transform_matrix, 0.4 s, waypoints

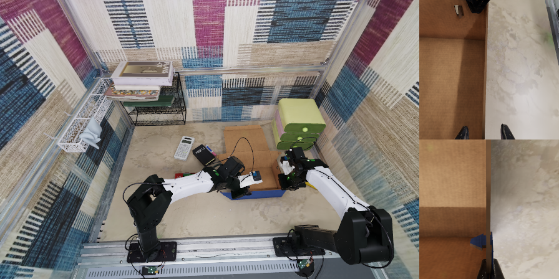R 234 -296 89, 16 1 -99, 2 -100 0, 5. L 210 -117 112, -1 -70 -71, -100 -5 5, 28. Camera -109 46 883, 63 0 -78, -3 -100 -3
right matrix: 0.987 0.025 0.159 0.234 0.024 -1.000 0.007 -0.296 0.160 -0.004 -0.987 0.089; gripper: 0.005
left matrix: 0.071 -0.997 -0.006 0.210 -0.711 -0.046 -0.702 -0.117 0.700 0.054 -0.712 0.112; gripper: 0.028

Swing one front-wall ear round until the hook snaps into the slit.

right matrix: 0.987 0.025 0.159 0.234 0.023 -1.000 0.013 -0.295 0.159 -0.009 -0.987 0.089; gripper: 0.000
left matrix: 0.014 -1.000 0.015 0.212 -0.693 -0.021 -0.721 -0.116 0.721 -0.001 -0.693 0.157
